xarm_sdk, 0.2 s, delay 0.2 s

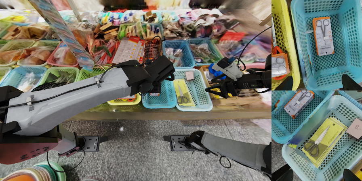R 259 -385 230, 37 37 -85, 70 -72 -1, 75. L 281 -81 194, 47 -23 -85, -15 -97 18, 76. Camera 54 -11 575, 46 0 -89, -1 -100 -1
right.set_servo_cartesian([259.2, -384.8, 230.0, -179.6, -31.8, 43.9])
right.set_gripper_position(692)
left.set_servo_cartesian([280.9, -80.6, 193.6, 168.3, -29.5, -3.0])
left.set_gripper_position(699)

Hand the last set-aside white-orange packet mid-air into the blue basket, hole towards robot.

right.set_servo_cartesian([259.4, -384.7, 230.1, -179.7, -31.8, 43.9])
left.set_servo_cartesian([277.9, -73.0, 211.3, 165.2, -28.1, -2.8])
left.set_gripper_position(696)
